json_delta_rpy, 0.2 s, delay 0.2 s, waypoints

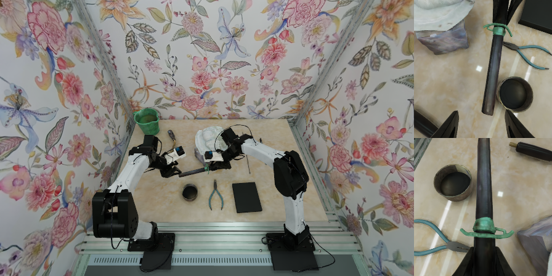R 325 32 108, -16 65 -74, 97 23 0, 22. L 294 206 155, 21 -58 -79, -91 -41 5, 50. Camera -133 61 901, 64 0 -77, 0 -100 0

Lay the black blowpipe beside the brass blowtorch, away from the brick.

{"right": {"position": {"x": -8.2, "y": 5.5, "z": 8.3}, "rotation": {"roll": 2.0, "pitch": 1.4, "yaw": 1.6}, "grip": 0.00}, "left": {"position": {"x": -12.0, "y": -36.0, "z": -10.0}, "rotation": {"roll": -4.7, "pitch": -4.8, "yaw": -9.0}}}
